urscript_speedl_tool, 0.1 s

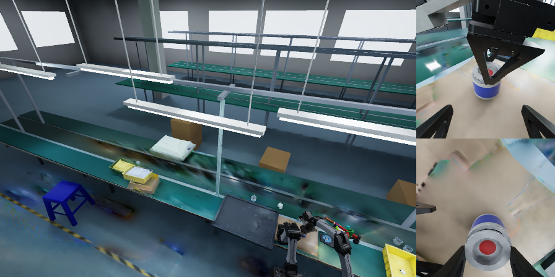R 884 1683 1041, -3 98 20, 96 -3 27, 55. L 807 1700 1027, 95 18 24, 24 0 -97, 89. Camera 1754, 0 54 84, 100 0 0

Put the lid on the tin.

speedl(in_tool([0.002, -0.007, -0.005, 0.00, 0.00, 0.00]), a=5) # right
rq_move(216) # right
speedl(in_tool([0.000, 0.000, 0.000, 0.00, 0.00, 0.00]), a=5) # left
rq_move(6) # left
